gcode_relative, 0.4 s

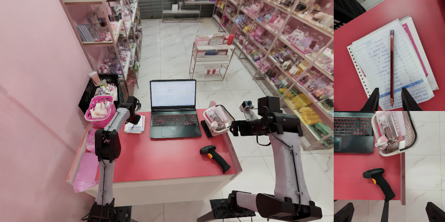R 274 -347 326, 48 2 -87, 1 -100 -2, 95. L 547 227 74, 34 6 -94, -38 -91 -19, 32. Camera -81 24 901, 65 -4 -76, -6 -100 -1

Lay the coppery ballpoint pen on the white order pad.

T1 G91 G1 X0.0 Y0.0 Z0.0 A0.0 B0.0 C0.0 S94.6
T2 G91 G1 X-62.4 Y15.2 Z47.0 A0.0 B0.0 C0.0 S71.3
